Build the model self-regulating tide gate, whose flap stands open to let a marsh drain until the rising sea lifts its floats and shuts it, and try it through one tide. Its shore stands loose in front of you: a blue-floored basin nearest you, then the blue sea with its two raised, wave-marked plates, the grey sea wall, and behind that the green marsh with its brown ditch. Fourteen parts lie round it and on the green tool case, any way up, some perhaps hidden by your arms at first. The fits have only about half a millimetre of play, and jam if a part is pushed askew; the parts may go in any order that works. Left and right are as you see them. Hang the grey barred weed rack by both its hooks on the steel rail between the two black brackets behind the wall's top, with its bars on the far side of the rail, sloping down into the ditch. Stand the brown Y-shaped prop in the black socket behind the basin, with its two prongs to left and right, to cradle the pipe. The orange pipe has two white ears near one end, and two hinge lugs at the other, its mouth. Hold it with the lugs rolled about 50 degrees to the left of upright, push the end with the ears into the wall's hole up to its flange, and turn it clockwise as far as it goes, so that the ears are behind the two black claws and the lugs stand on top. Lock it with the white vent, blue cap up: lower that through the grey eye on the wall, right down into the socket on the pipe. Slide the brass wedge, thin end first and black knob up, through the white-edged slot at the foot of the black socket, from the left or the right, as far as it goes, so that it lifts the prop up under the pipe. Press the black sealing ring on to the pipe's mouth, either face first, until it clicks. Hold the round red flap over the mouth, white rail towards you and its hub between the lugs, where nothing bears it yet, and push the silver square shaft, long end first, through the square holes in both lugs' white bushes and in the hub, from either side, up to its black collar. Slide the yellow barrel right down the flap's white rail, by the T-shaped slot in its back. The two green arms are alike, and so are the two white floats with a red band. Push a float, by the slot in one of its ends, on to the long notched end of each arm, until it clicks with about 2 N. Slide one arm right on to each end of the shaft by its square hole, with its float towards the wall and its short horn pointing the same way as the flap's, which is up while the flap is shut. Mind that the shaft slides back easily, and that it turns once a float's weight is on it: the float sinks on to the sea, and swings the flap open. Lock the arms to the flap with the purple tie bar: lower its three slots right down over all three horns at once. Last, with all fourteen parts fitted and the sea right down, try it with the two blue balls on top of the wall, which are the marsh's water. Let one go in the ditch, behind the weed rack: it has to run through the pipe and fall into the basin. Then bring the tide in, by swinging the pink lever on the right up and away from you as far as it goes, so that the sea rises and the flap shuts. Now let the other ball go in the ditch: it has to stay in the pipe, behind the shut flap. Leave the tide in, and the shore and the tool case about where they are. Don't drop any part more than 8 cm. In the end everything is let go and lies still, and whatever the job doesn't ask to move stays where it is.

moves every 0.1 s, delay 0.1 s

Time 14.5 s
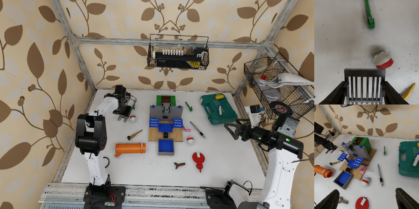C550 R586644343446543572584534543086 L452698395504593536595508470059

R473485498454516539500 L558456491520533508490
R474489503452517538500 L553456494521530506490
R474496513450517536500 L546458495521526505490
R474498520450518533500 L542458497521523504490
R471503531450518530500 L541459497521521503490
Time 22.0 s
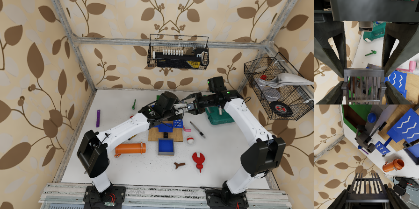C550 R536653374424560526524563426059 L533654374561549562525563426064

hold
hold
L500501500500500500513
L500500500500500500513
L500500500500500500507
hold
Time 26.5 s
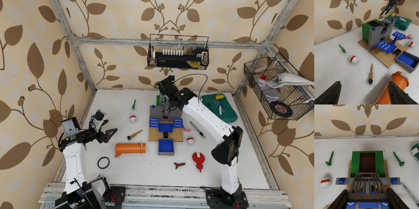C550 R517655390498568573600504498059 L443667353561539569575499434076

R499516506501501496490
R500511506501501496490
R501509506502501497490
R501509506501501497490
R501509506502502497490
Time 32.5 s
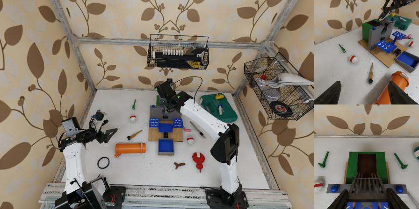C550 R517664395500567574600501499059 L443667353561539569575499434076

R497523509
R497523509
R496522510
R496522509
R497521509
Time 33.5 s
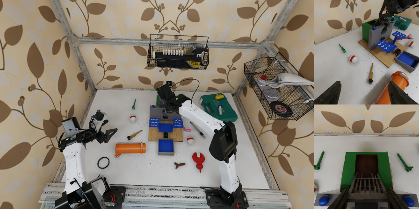C550 R517672399500567574600501499059 L443667353561539569575499434076

R498514503
R498514502
R498512502
R498512502
R498512502
R498511502
R498511502
R498511502
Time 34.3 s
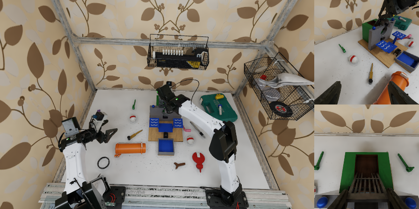C550 R517673399500567574600501499059 L443667353561539569575499434076

R498510502
R499508502
R499508502
R499508502
R499508502
R499508502
R499508502
R499508502
R499508502
R499508502
R499508502
R499507501
R499506501498501500490
R499506501
R498507502
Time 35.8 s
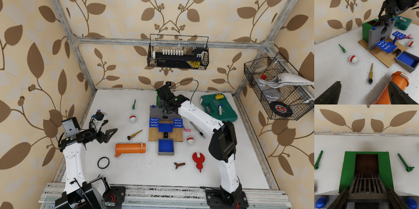C550 R517673399501567574600500499059 L443667353561539569575499434076

R498508503
R499510503
R499511504
R499511504
R499511504
R499511504
R499511504
R499511504
R499511504
R499511504
R499511504
R499511504
R499511504
R499511504
R499511504
R499511504
R499511504
R500510503
R500509503
R501508503
R502506503
R501507504
R501508505499501502490
R502509505
R502511506
R502512506
R502512507
R502512506
R502512507
R502512507
R502512506
R502512507
R502512507
R502512506
R502512506
R502512507
R502512507
R502512506
R502512507
R502512507
R502511506
R503510505499501501490
R502507503
R500504501499500500490
R500502500
R500500499499501501490
R500499498
R500499498
R499499498
R500499498
R500499498
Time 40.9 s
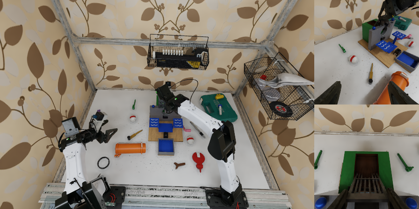C550 R517673399501568574600499499059 L443667353561539569575499434076

R500499498
R500499498
R500499498
R500499498
R500500498
R500499498
R500499498
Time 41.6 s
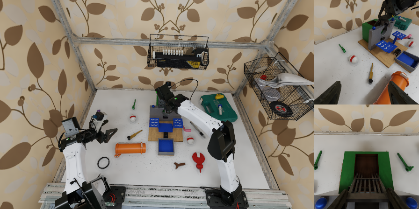C550 R517673400502568573600499498059 L443667353561539569575499434076

R500500498
R500500498
R500500498
R500501499500500501490
R501503501
R501505502
R501507503
R502508503
R502509504
R502509504
R502509504
R502509504
R502508504
R502509504
R502509504
R502509504
R502509504
R502509504
R502509504
R502509504
R502509504
R502509504
R502508503
R502506502499501501490
R502506503
R501506503
R501508504
R501510505
R501510505
R501511505
R501511505
R501511505
R501511505
R501511505
R501511505
R501511505
R501511505
R501511505
R501511505
R501511505
R501511505
R501511505
R501511505
R502510504
R502509503
R500508502
R499506501499500501490
R500507502
R501508504
R501510505
R501511505
R501512505
R501513506
R501513506
R501512506
R501512506
R501512506
R501512506
R501512506
R501512506
R501512506
R501512506
R501512506
R501512506
R501512506
R501512506
R502511505
R502510504
R501507502499500500490
R500504500
R500501499
R500499498
R500499497
R500499497499500501490
R500499497
R500498497
R499499497
R500499497
R500499497
R500499497
R500499497
R499499497
R500499497
R500499497
R500499498
R501497499
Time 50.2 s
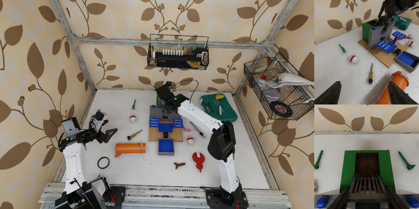C550 R516674399501569573600502497059 L443667353561539569575499434076

R502497499501498497490
R502497499501498496490
R502497499501498496490
R501499500501498497490
R499500500501498497490
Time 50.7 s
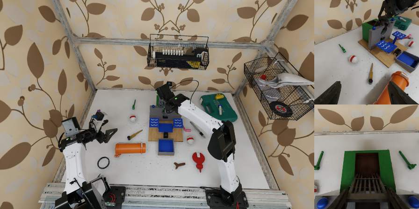C550 R517674399500569572600503497059 L443667353561539569575499434076

R500502502
R500504503
R501505504
R501505504
R501504503
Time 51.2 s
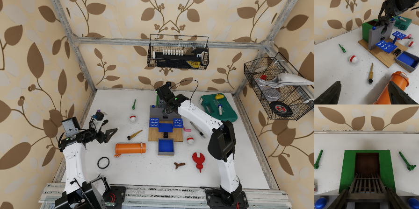C550 R516674400500569573600501499059 L443667353561539569575499434076

R501503503
R501503502
R501503502
R501503502
R501502502
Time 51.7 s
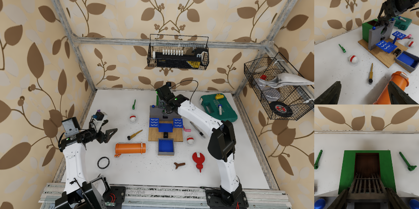C550 R517675400500569573600501499059 L443667353561539569575499434076

R501501501
hold
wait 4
R500501501500501500514
R501501501500501500505
R500500501500500500515
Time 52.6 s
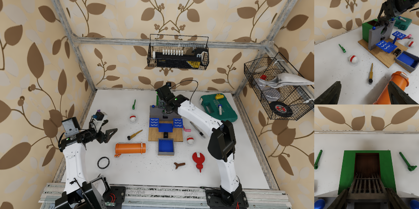C550 R517675400500569572600501499063 L443667353561539569575499434076

R499498502501500501507
R497494500502500501506
R497493496
R498487489501500500500
R499481483
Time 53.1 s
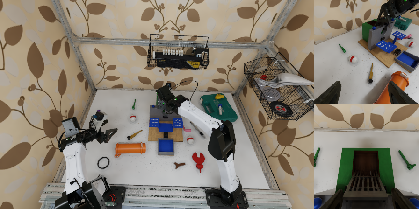C550 R517677399501570571600499499074 L443667353561539569575499434076

R497472473500495497500
R498465465500491494500
R498466457498483489500
R499473452496476484500
R500490446492470479493
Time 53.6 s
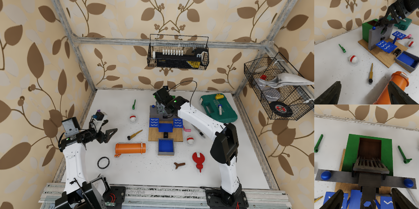C550 R515673388500574568599490510074 L443667353561539569575499434076

R500504442489466475493
R501514437486462474500
R501517434485460474500
R504518433483458475500
R506517432482458476500
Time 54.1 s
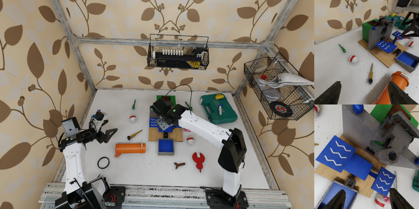C550 R516680366501585552578466553068 L443667353561539569575499434076

R509517432481457477500
R511518430479457477500
R514518430478458478500
R516518429476458479500
R519518431475461480500
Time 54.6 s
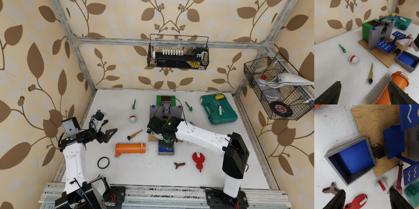C550 R519691342509595530528468591068 L443667353561539569575499434076

R520517434474463482500
R519517445478471485500
R518520455481477487500
R515516469486486491500
R513512479490492494500
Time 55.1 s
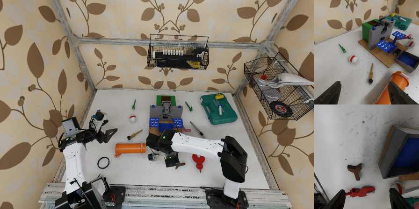C550 R524701322522597512486491599068 L443667353561539569575499434076

R508506487493496496500
R505502490495497498500
R501500492496498499500
R501500492496498499500
R501500492496499499500
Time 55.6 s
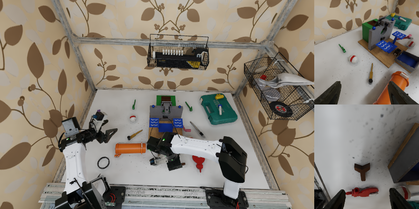C550 R526703320525596508482496598068 L443667353561539569575499434076

R501500492496499499500
R502499493497499499500
R502499495497499499500
R503499497
R502499499
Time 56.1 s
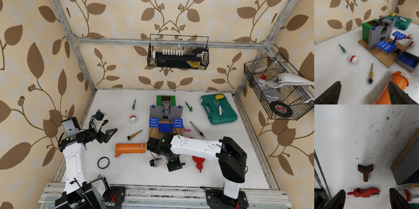C550 R526703318525597506481499598068 L443667353561539569575499434076

hold
hold
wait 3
R498504503501501501500
R497508504501501502500
R497517504
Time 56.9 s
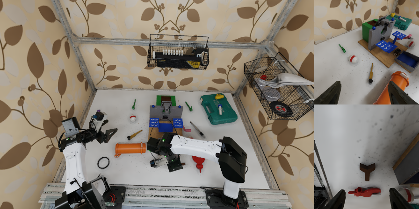C550 R527703318526596505480500598068 L443667353561539569575499434076

R497525503
R499530503
R500530504502500503500
R500526505502500503500
R500522506502500503500
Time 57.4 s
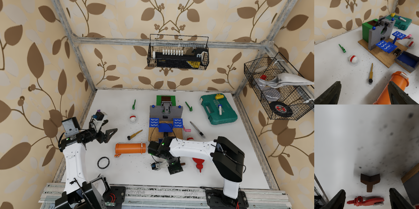C550 R529712317528596504480502598068 L443667353561539569575499434076

R498516507502501503500
R499513506
R498508505
R498506504
R498504504
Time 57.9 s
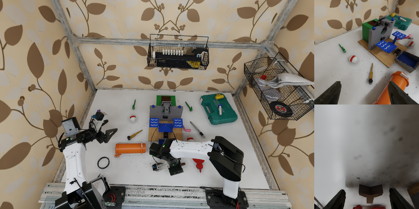C550 R529717317526596504480501598068 L443667353561539569575499434076

R499503504
R500503503
R500503503
R500503503
R499501503
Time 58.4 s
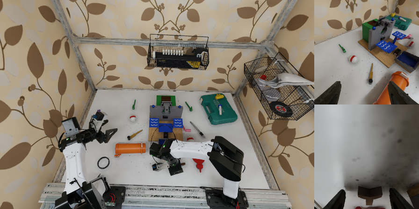C550 R529717318526597505480501598068 L443667353561539569575499434076

R499501502
hold
hold
hold
hold
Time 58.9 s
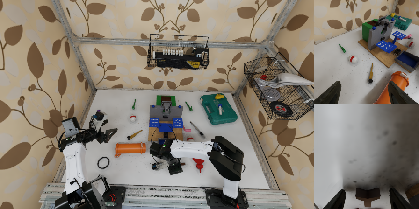C550 R529718318525597505481500598068 L443667353561539569575499434076

R501500500500500499460
R501500500500499499460
R501500500500500499460
R501499500500500499468
R501499500500500499469
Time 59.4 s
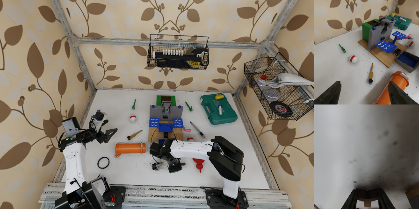C550 R529718318525597505481500598033 L443667353561539569575499434076

R501499500500500499469
hold
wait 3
R501496498499500499490
R502492497
R500481502503501501490
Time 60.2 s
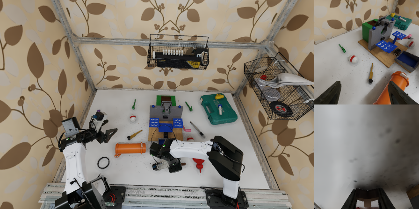C550 R530718318527596505480501598033 L443667353561539569575499434076

R496470507507503504490
R491461516514506509490
R487454522519509514490
R487458525521512516490
R488465526521513517490
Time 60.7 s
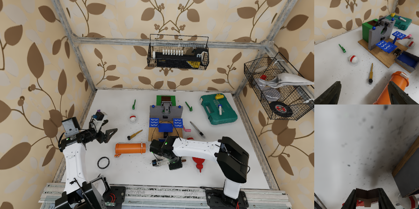C550 R529709321523596513485490598033 L443667353561539569575499434076

R487473526521514517490
R485476527521514518490
R485479527522515519490
R484479528522516520490
R483478529522517522490
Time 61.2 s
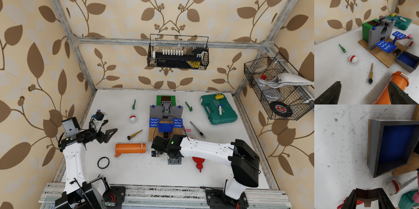C550 R526701328513594532501468595033 L443667353561539569575499434076

R481476531523517524490
R481475532523518526490
R480474533524519527490
R479471535525521529490
R478469536525522531490
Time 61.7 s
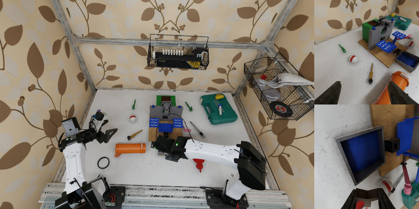C550 R523698336504586550525451583033 L443667353561539569575499434076

R479467536526523534490
R480465537526524536490
R481464536526524538490
R482462535526524539490
R484462532525523539490
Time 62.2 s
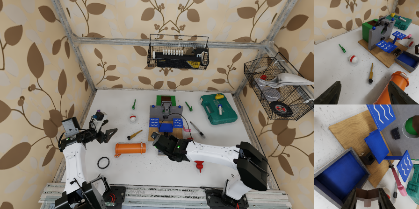C550 R519695345497572570556444561033 L443667353561539569575499434076

R485462531524523539490
R488463529523522539490
R490466527522522539490
R493472524521521537490
R494476523520520537490
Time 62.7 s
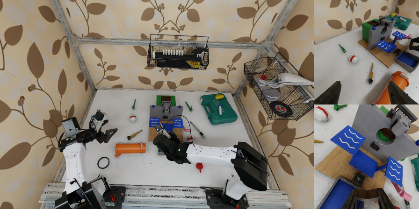C550 R516690353494553585584457533033 L443667353561539569575499434076

R496480520518519535490
R498481518517518534490
R499482515516516531490
R500484513515514529490
R501486511513512525490
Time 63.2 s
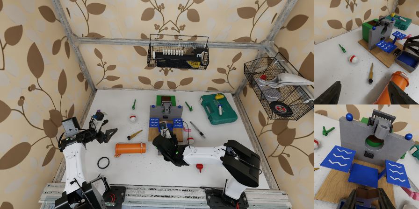C550 R515691358498538592597478512033 L443667353561539569575499434076

R501488510511510523490
R501488508510508520490
R502490507509507518490
R502492506508506515490
R502493505507506513490
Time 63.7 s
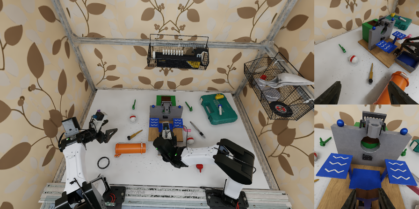C550 R515693360500532595599490503033 L443667353561539569575499434076

R501492504507505512490
R501491503506504511490
R501490503506503510490
R501491502505503509490
R501490502505503508490
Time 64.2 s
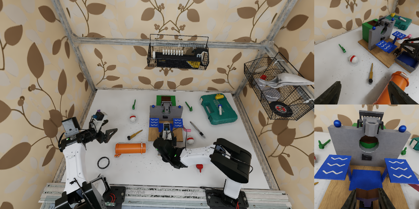C550 R515694360501530595600494501033 L443667353561539569575499434076

R501490502504503508490
R501490502504502508490
R501490502504502508490
R501491502504502507490
R500491502503502506490
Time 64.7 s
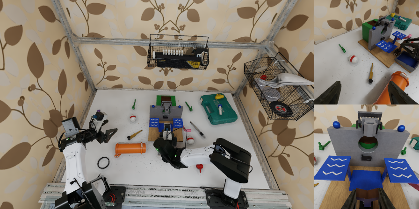C550 R516694360501529596600496500033 L443667353561539569575499434076

R500492502503501505490
R500494501502501503490
R500496501
R500497500
hold
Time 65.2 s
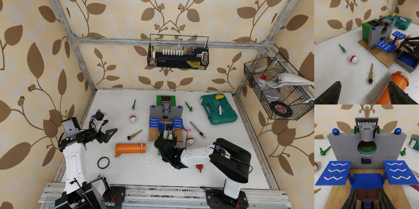C550 R516693361502526597600501498033 L443667353561539569575499434076

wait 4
R499499500
R498500499501499501490
R498502499
R499505499500499500490
R499506499
R499506498
R499506498
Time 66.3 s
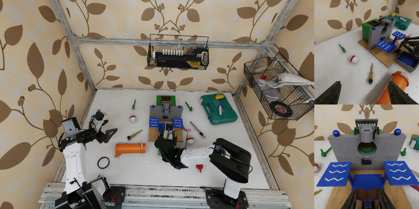C550 R516692361501525597600502498033 L443667353561539569575499434076

R499506499
R499506499
R499506498
R499506499
R499506499
R499505500
R499504499
R499503499
R499502500
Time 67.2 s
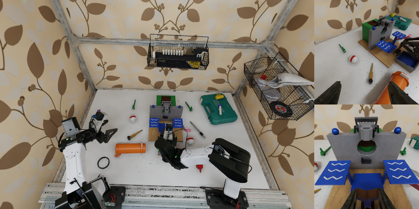C550 R516693361501525597600502498033 L443667353561539569575499434076

hold
hold
hold
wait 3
R499499500501500500490
R499500500502500501490
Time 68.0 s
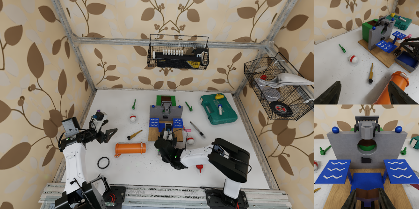C550 R516694361501526597600501499033 L443667353561539569575499434076

R500501500
R501503500503500500490
R501503500
R500503500
R501501500
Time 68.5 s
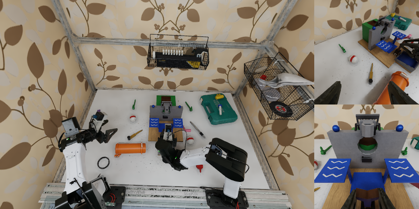C550 R516695361500524597600501499033 L443667353561539569575499434076

R501501500
R501502500502501500490
hold
hold
hold
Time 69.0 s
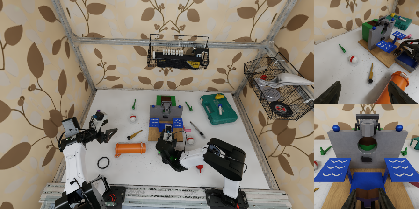C550 R516696361501522598600501499033 L443667353561539569575499434076

hold
hold
hold
hold
hold
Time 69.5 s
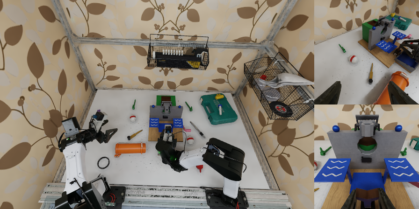C550 R516696361501521598600501499033 L443667353561539569575499434076

R500502501
R501503501500500501490
R500507501
R500511501
R501515502499499501490
R501518502
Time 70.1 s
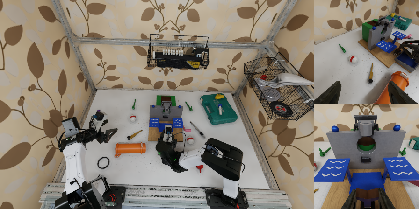C550 R516697360502520598600502497033 L443667353561539569575499434076

R500517502497498500490
R501511502
R501512502
R501512502
R501512502
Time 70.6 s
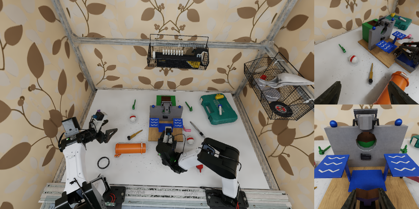C550 R516699360502520598600503498033 L443667353561539569575499434076

R501512501497499499490
R500512501497499499490
R501512501497499498490
R500512501497498498490
R500512501497498498490
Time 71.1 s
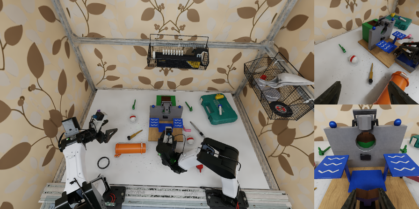C550 R516699360502519598600503497033 L443667353561539569575499434076

R500512501496498498490
R500512501496498498490
R500512501496498498490
R500512501496498498490
R500512501496498498490
R500512501496498498490
R500512501496498498490
R501511501497499498490
R501509501497499498490
R500506501498499499490
R500503500
R500501500499500499490
R500500500
R501500501498500499490
R501500501497500498490
R501500501496500498490
R501500501495499498490
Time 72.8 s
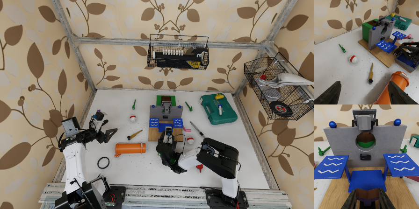C550 R516699361502519598600504497033 L443667353561539569575499434076

R501499500495499498490
R501497500496499498490
R501491499497500499490
R501489499
R502488499
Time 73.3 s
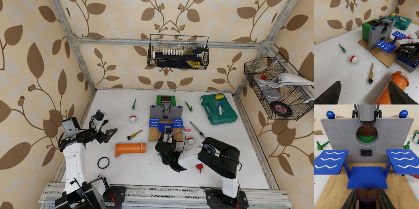C550 R516702361500526597600502499033 L443667353561539569575499434076

R502488500
R502488501
R501488501502502501490
R500488501502502501490
R500488501503502501490
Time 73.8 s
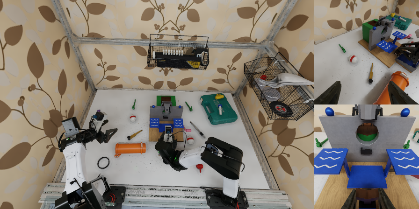C550 R517702361500529596600500500033 L443667353561539569575499434076

R500488502503502502490
R500489502503502503490
R500489502503502503490
R500489502503502503490
R499491502503502502490
